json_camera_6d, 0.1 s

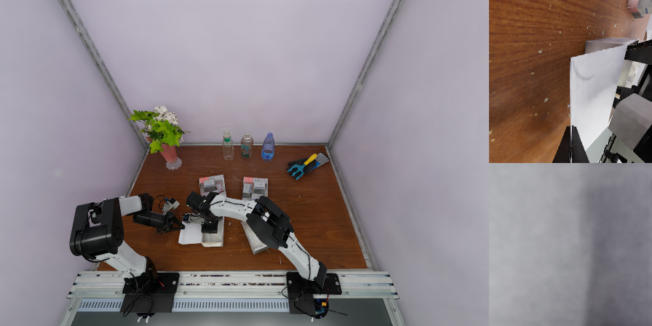R -157 287 894, -15 58 80, -1 -81 59, 60. L -276 282 855, 78 40 48, 63 -51 -59, 1. Camera 889, 0 -64 -77
{"right": {"position": [-0.157, 0.287, 0.894], "rotation": [-0.989, -0.080, -0.123, -0.008, -0.809, 0.588], "gripper": 0.060}, "left": {"position": [-0.276, 0.282, 0.855], "rotation": [-0.008, -0.761, 0.649, 0.628, -0.509, -0.589], "gripper": 0.001}}

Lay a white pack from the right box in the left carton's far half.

{"right": {"position": [-0.155, 0.248, 0.852], "rotation": [-0.980, -0.107, -0.168, -0.002, -0.837, 0.546], "gripper": 0.059}, "left": {"position": [-0.277, 0.285, 0.856], "rotation": [0.007, -0.759, 0.651, 0.644, -0.494, -0.584], "gripper": 0.000}}
